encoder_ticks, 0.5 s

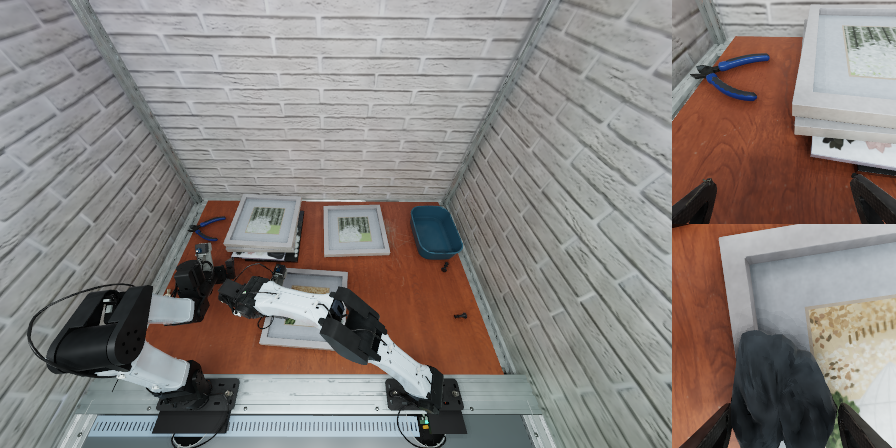R joints 69 137 115 -63 24 80, 242 125 47, 41 -6 -91, -22 -97 -4, 74. L joints 8 94 21 47 -1 2, 379 357 64, 88 14 -45, 14 -99 -3, 93. Camera -45 -57 802, 63 -1 -78, 0 -100 1
2828,3602,3361,1334,2325,2962,74,2141,3117,2282,2583,2038,2068,93

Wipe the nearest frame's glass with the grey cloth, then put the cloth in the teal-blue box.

2772,3385,2993,1486,2302,2903,68,2141,3117,2282,2583,2038,2068,93
